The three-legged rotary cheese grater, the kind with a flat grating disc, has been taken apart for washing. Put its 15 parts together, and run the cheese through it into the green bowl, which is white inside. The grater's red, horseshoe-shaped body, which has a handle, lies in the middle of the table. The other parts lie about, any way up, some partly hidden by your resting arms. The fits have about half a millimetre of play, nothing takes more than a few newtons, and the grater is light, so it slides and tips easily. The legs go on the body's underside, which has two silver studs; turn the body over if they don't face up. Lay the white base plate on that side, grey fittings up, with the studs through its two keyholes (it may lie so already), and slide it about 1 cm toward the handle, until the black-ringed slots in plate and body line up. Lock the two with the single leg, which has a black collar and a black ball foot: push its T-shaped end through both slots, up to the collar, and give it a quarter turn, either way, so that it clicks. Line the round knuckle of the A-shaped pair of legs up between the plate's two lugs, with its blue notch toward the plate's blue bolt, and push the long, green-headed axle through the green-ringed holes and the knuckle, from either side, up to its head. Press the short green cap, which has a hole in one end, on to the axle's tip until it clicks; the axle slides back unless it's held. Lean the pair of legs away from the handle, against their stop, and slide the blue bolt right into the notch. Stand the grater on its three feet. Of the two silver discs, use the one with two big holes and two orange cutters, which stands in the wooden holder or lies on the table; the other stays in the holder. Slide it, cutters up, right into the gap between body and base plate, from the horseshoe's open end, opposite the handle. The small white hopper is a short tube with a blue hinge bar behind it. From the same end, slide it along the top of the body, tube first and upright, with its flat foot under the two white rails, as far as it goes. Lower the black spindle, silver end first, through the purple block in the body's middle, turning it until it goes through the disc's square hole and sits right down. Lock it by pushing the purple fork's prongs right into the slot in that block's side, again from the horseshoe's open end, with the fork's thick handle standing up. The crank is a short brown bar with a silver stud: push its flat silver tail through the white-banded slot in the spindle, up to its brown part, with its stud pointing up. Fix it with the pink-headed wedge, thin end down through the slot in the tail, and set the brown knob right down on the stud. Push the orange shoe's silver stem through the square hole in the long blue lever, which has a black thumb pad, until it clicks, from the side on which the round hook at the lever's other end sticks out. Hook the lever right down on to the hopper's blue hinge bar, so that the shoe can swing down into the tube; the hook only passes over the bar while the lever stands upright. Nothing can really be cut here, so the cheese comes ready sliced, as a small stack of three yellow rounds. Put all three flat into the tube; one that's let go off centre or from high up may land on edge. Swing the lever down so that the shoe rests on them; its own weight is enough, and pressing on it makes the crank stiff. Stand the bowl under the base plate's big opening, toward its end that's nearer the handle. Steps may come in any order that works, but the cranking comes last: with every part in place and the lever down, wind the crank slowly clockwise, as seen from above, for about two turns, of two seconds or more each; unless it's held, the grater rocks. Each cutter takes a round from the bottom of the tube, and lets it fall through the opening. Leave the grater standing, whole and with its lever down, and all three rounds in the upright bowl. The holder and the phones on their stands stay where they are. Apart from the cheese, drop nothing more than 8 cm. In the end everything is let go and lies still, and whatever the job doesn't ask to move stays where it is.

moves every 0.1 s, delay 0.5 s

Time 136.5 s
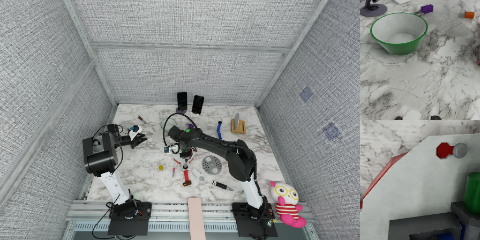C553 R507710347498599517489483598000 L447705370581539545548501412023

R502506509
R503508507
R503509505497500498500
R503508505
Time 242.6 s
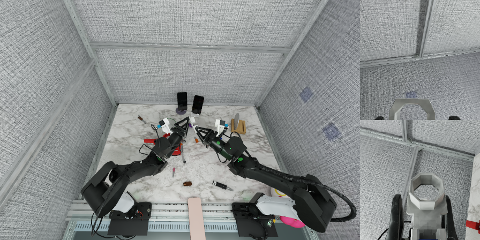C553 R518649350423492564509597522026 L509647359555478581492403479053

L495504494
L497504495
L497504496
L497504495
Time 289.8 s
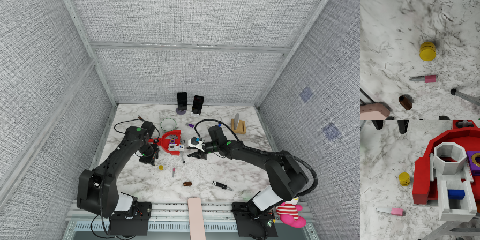C553 R511691338412548499499500600039 L469692325526596494526499597036

L499516502
L498516500
L499516500
L498515499498499502500
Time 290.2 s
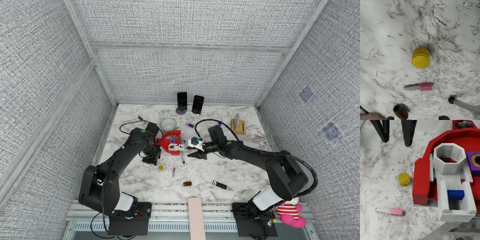C553 R511691338412548500499500600039 L471697326523597494527499596036

L499515499498499502500
L499516499
L498515499
L498513498498500502500
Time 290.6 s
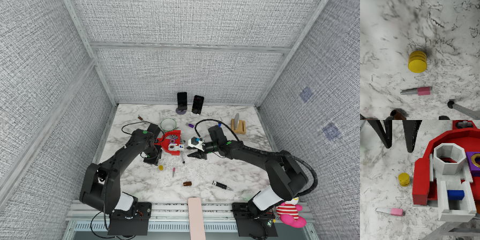C553 R511691338412548500499500600039 L472699327523597495527498596036

L498510499
L498510498
L497509498498500503500
L497509498498500503500
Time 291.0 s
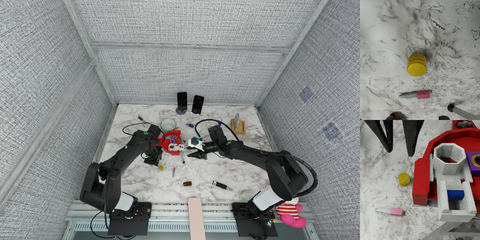C553 R511691338412548500499500600039 L472701327523597495526499597036

L497508498
L498505499
L499502499
hold
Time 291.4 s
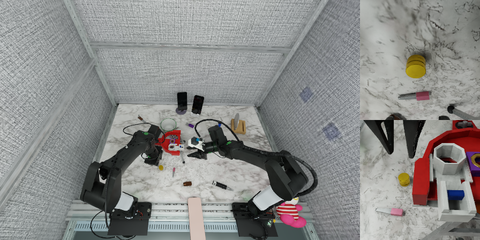C553 R511691338412548500499500600039 L472702327523597496526498596036

hold
hold
hold
L503514499500502499516
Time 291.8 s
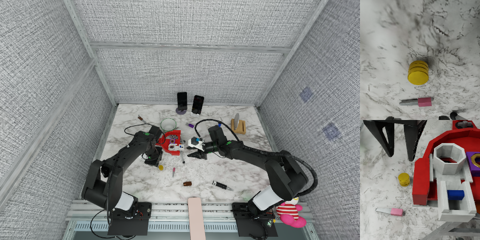C553 R511691338412548500499500600039 L472704327521598494526500597036

L505525499500504499516
L505526499500504499508
L507523503501504498500
L507517506503504497500
L507516506503504497500
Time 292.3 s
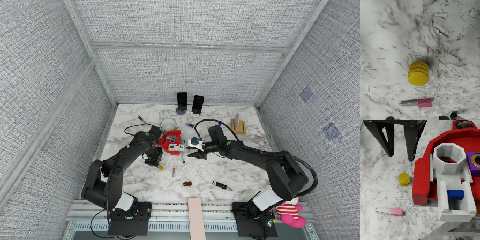C553 R511691338412548500499500600039 L472704327521598495526500596044

L506513504502503497500
L506511504502503498500
L506509503502502498500
L506509502501502498500
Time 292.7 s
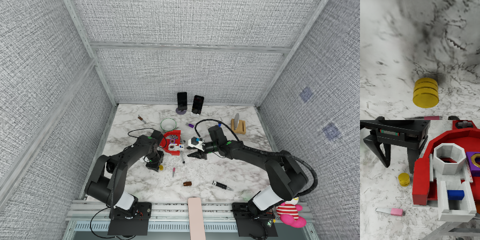C553 R511691338412548500499500600039 L472713325520598492528502596052

L504509502
L504508502
L504508501
L504505501
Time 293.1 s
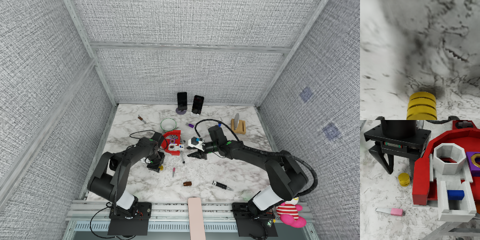C553 R511691338412548500499500600039 L473717326520598493530501596052

L503503501
L503501501
L502500500
L502500500
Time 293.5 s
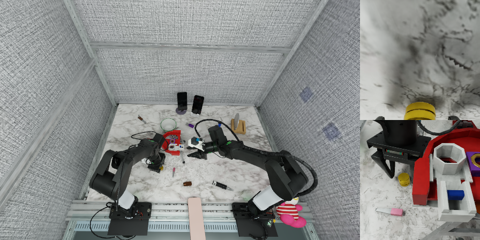C553 R511691338412548500499500600039 L474720326520598493530501595052

L502500500
hold
hold
hold
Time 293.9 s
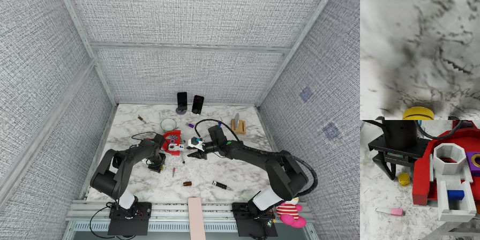C553 R511691338412548500499500600039 L474721326520598494530500595052

hold
L501499501501501499495
L500500500500501499495
L500500500501501500495
L500500500500500500495
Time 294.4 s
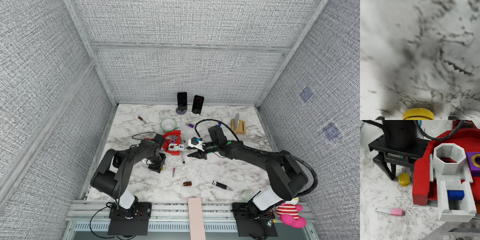C553 R511691338412548500499500600039 L474721326521598493530500595052

L500500500500500500495
L499500500500500500495
L499500500500500500495
L500500500500500500495
L500500499500500500495
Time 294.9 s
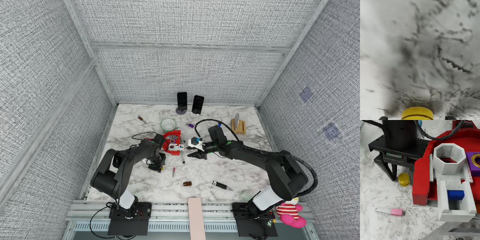C553 R511691338412548500499500600039 L474721326521598493531500595045

L500500499500500500495
L499500500500500500495
L500500500500500500495
L500499500500500500495
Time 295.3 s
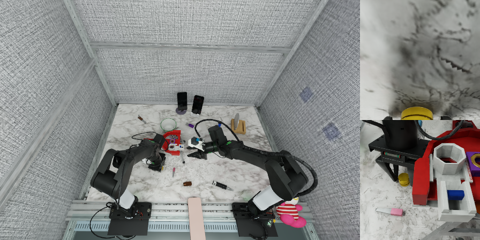C553 R511691338412548500499500600039 L474721326521598493531500595038

L500500500500500500495
L500500500500500500495
L500500500500500500495
L500499500500500500495
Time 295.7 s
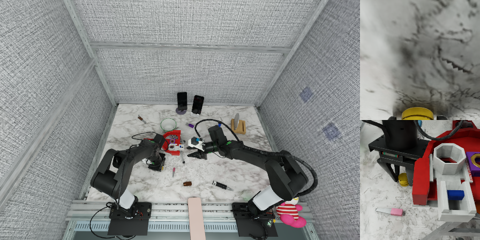C553 R511691338412548500499500600039 L474721326521598493531500595031

L500499500500500500495
L500500500500500500495
L500500500500500500508
hold
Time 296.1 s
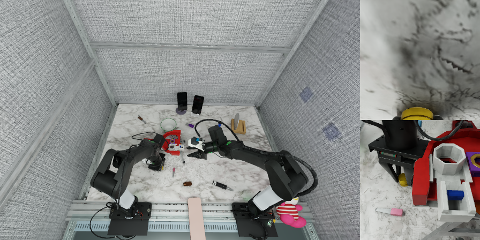C553 R511691338412548500499500600039 L474721326521598493531500595026

hold
hold
L500494500
L500487500
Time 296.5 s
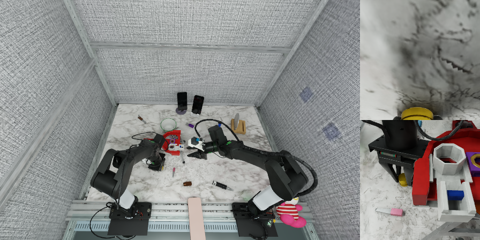C553 R511691338412548500499500600039 L474721326521598493531500595025

L500481500
L501474501
L500472503
L497474500
L494478496
L492480493
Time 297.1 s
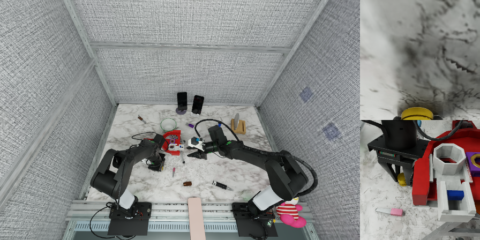C553 R511691338412548500499500600039 L474720325520598492531502595025

L491481493
L490481493
L491480492
L491479491
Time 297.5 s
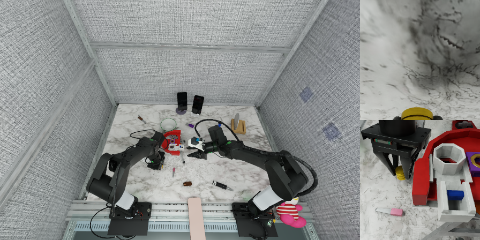C553 R511691338412548500499500600039 L474714325521598493532500595025

L492477491500499500500
L494474492
L497469494
L499466496
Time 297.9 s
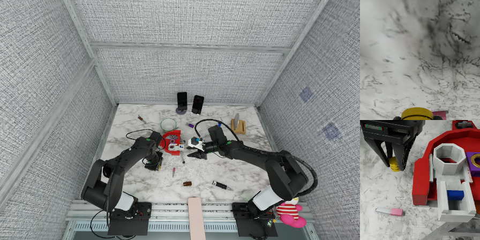C553 R511691338412548500499500600039 L471709322521598493532500595025

L503461500
L507458503500499501500
L512457509
L516460512498497502500
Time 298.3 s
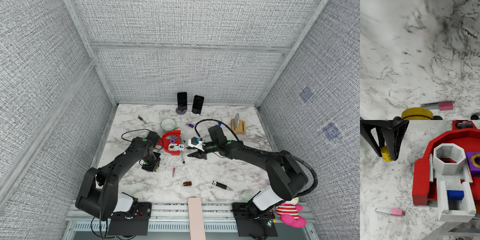C553 R511691338412548500499500600039 L469703319521598493531500595025

L518467516496496503500
L519472519496496503500
L520476521497496503500
L520478523498496502500
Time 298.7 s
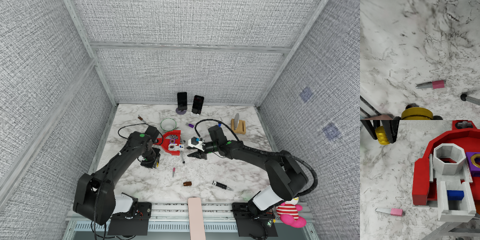C553 R511691338412548500499500600039 L471691322522597496532496595025

L520483524498496502500
L520486525498497502500
L513492516498497503500
L513495514499497502500
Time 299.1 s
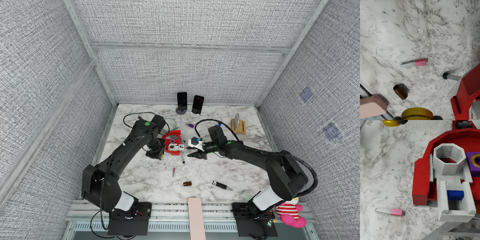C553 R511691338412548500499500600039 L479681330522597495531498595025

L511497513499497502500
L513496517500498502500
L510498514
L507502508
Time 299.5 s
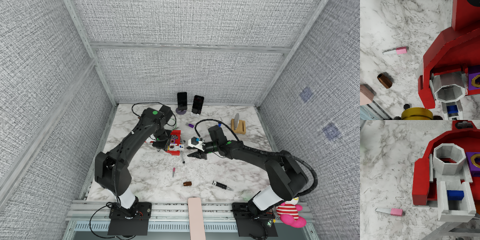C553 R511691338412548500499500600039 L485677339522597494530499595025

L504504505500498502500
L504504504501498502500
L504505505501498502500
L503506505
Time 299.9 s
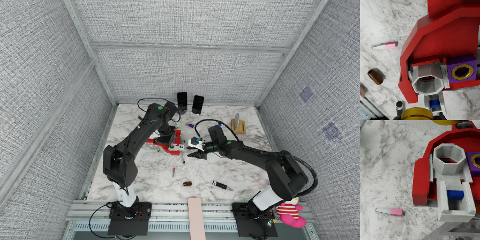C553 R511691338412548500499500600039 L489677343521597493530500595025

L503507504
L502509504
L502510503
L502510503
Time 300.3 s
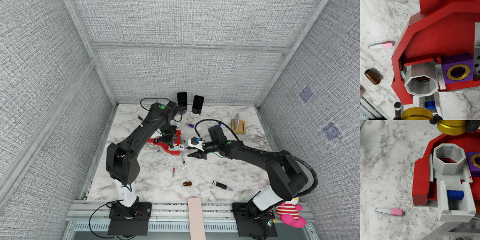C553 R511691338412548500499500600039 L490678343521598493530501595025

L502510503
L502508503
L501505503
L501503503
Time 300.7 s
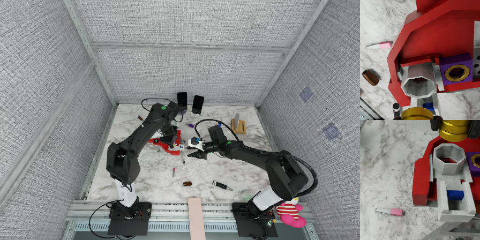C553 R511691338412548500499500600039 L491679344521598493530501595025

L500503502
L500503502
L500503502
L500502501
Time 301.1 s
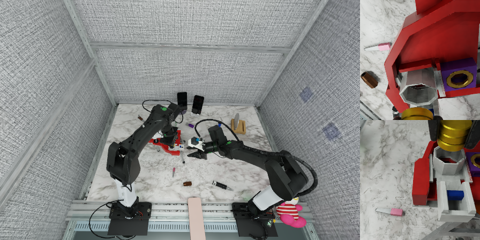C553 R511691338412548500499500600039 L491681344521598493530501595025

L500502501
hold
hold
hold
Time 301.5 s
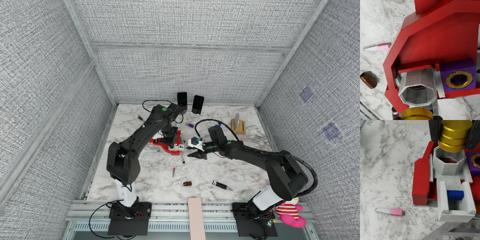C553 R511691338412548500499500600039 L491681344520598493529501596025

hold
hold
hold
hold
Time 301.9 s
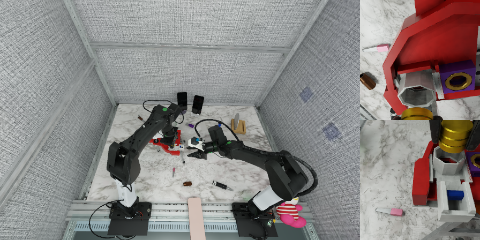C553 R511691338412548500499500600039 L491681344519598494528501596025

L498501501
L496502501500501500500
L495503501
L495504501501503500500
L497503502501503500500
L498502502502503500500
L498501503
L498502502
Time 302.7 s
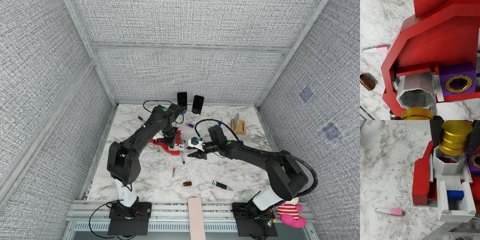C553 R511691338412548500499500600039 L491682344519598493528501596025

L498501502
L499501502
L499500502
L498500501
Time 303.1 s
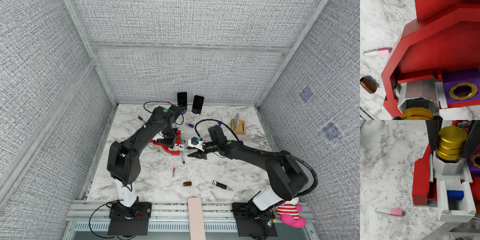C553 R511691338412548500499500600039 L491684344518598493529502596025

L498500501
L498500501
L498500501
L498500501
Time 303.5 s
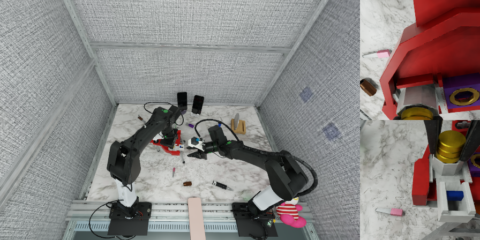C553 R511691338412548500499500600039 L490685344518598493530502595025

L498500501
L498499502
L498499502
L499499502
L499499502
L499499502
L499499502
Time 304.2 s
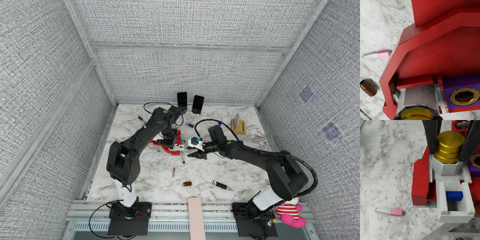C553 R511691338412548500499500600039 L490685344518598493531501595025

R507501500500501500510 L499500501500499500514
R513502500500501499510 L500500500500500500507
R518502498500501498506
R520503492499500496500 L501501502
R518503486498500495500
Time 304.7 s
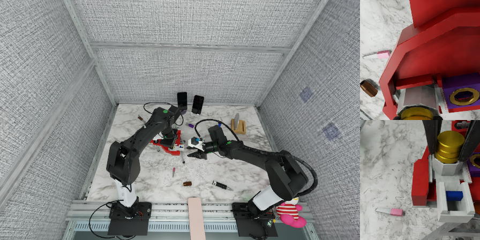C553 R511691338412548500499500600039 L490685344518598493532501595025

R517504483497500493500
R515507481496501491500 L500499500
R515509481495502489500 L500498500
R517511481495504487500 L500496500
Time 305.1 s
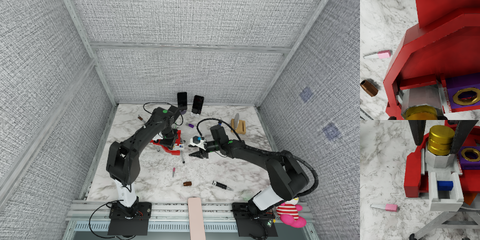C553 R514691340413549503502499600048 L490685344518598493531501595033

R518512480495504485500 L500494500
R521513479495505483500 L500492500
R522514476494505482500 L500490501
R526515473494506478500 L501488501
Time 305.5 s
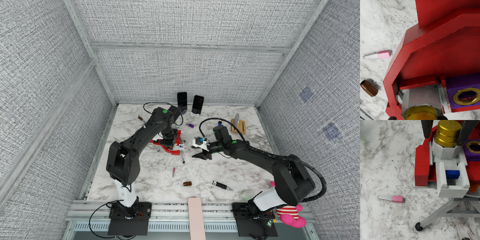C553 R518690337415553502502499600048 L490685344518598493531501595033

R530515470493507476500 L501488500
R534516467492508473500 L502483497
R536515467492510471500 L501478495
R538515467492511470500 L502480495
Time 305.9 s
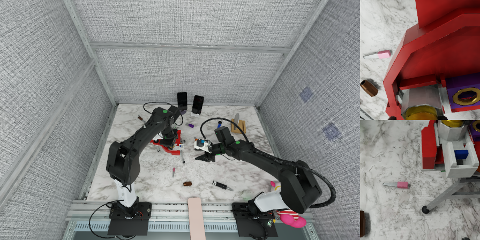C553 R523691333422563504507502600048 L490685344518598493531501595033

R539513468492511469500 L500488493496501500500
R541512469492512469500 L500495492495501501500
R542511469492512469500 L500498493496501501500
R542510470493511470500 L502497494497501500500
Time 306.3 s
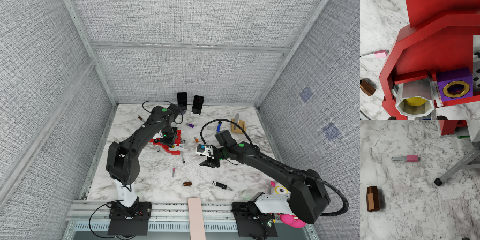C553 R530693325437578505512504599048 L490681346519598496531498595033

R540508473494510473500 L502496494
R536506477496509476500 L502496495
R528503484497507483500 L503497496
R524502487498506485500 L503499497
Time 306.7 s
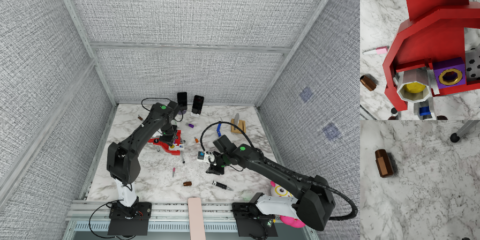C553 R538696316460592504520505598048 L490679345518598495531499595033

R521501489498505487500 L502500498
R519500488499504487500
R518501488498504488500
R518501489498504488500
